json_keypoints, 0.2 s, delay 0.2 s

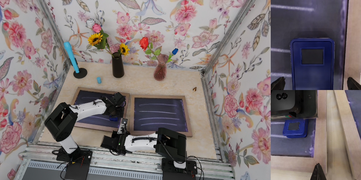R 164 54 66, 73 14 -67, -1 -98 -22, 0. L 286 111 50, 32 -1 -95, -5 -100 0, 86. Camera -145 -48 976, 56 3 -83, 9 -100 2
{"right": {"points": [75.7, 36.8, 145.7, 163.7, 63.7, 68.0, 163.5, 44.2, 63.7]}, "left": {"points": [248.4, 112.8, 163.7, 283.8, 58.4, 49.7, 289.0, 164.1, 50.1]}}

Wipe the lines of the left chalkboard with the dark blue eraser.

{"right": {"points": [75.7, 36.8, 145.7, 163.7, 63.7, 68.1, 163.5, 44.2, 63.7]}, "left": {"points": [250.5, 116.8, 153.9, 284.4, 61.4, 39.8, 290.5, 167.6, 39.6]}}
